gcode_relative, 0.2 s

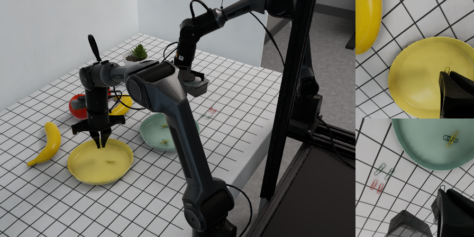R 344 -107 82, 10 4 -99, 85 51 11, 7. L 410 196 51, 8 -2 -100, -56 -83 -3, 7. Camera -249 799 776, 44 -67 -59, -83 -55 1

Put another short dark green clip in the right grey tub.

T1 G91 G1 X24.6 Y-48.0 Z8.7 A0.1 B-0.2 C-7.6 S0.0
T2 G91 G1 X0.0 Y0.0 Z0.0 A0.0 B0.0 C0.0 S0.0
